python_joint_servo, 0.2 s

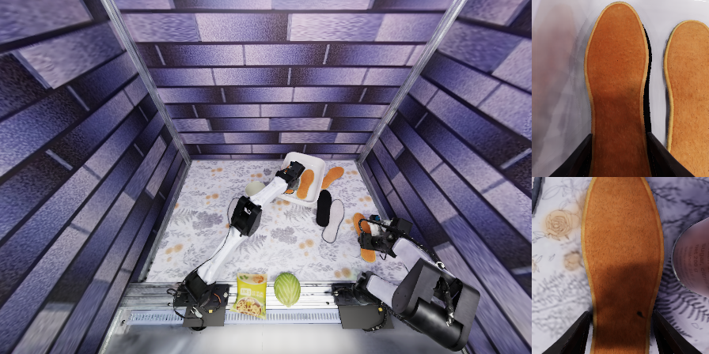R joints -36 69 25 -27 -11 -26, 196 -414 14, 38 -5 -93, -15 -99 0, 65. L joints -40 158 148 -48 -13 -21, 522 -79 36, 57 -15 -81, -26 -96 -1, 57. Camera -56 59 798, 64 0 -77, -1 -100 0
right.servo_j([-0.630, 1.205, 0.434, -0.463, -0.185, -0.461])
right.gripper.move(0.065)
left.servo_j([-0.693, 2.762, 2.585, -0.833, -0.234, -0.372])
left.gripper.move(0.057)

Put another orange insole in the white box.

right.servo_j([-0.628, 1.218, 0.423, -0.480, -0.162, -0.457])
right.gripper.move(0.059)
left.servo_j([-0.699, 2.741, 2.550, -0.799, -0.231, -0.360])
left.gripper.move(0.053)
